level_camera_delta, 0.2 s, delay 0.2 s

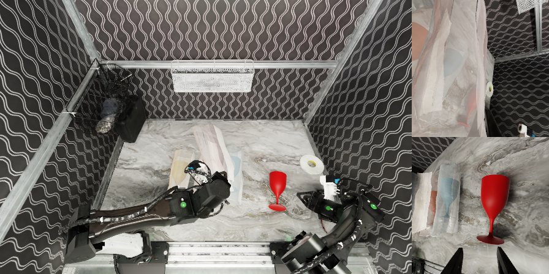R 385 737 289, -41 64 65, 81 59 -7, 41. L 66 638 334, 43 40 81, 51 -85 15, 3. Camera 908, 0 78 63, 100 0 0

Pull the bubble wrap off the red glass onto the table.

R500500500500500500501 L430490517498479513497
